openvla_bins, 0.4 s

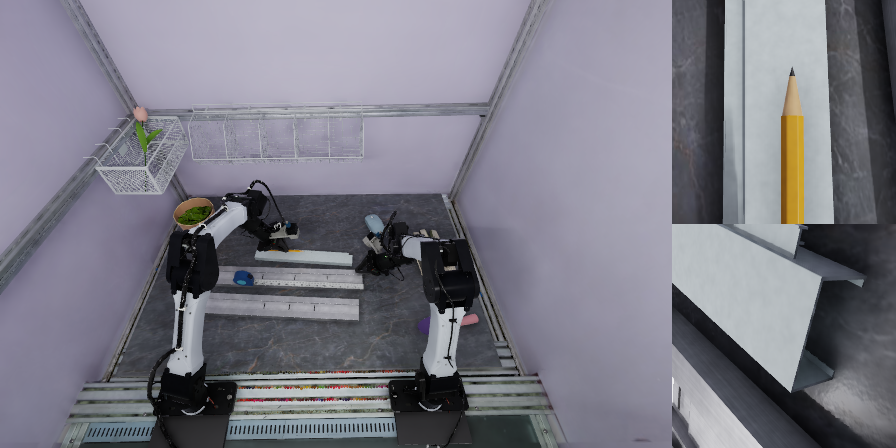R 76 158 966, -78 36 51, 62 37 69, 0. L -177 87 989, 56 56 61, -9 77 -63, 6. Camera 877, 0 -63 -77

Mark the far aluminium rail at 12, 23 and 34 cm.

128 128 128 129 129 127 0 128 129 129 129 128 127 0
